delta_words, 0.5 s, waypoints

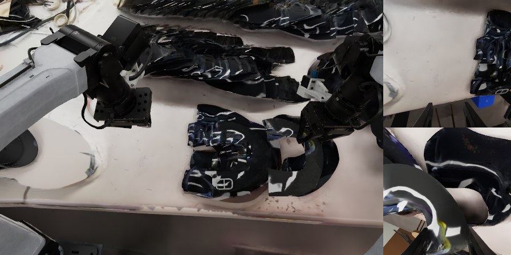R 276 640 264, -27 93 -24, 94 31 15, 50. L -102 590 275, 20 98 0, 98 -20 -8, 40. Camera 723, 1 91 41, 100 -2 0

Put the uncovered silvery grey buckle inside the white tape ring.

R right 21 up 13 away 10 tipaway 3 ccw 1 tipleft 1 close 3 L right 0 tipaway 0 open 1
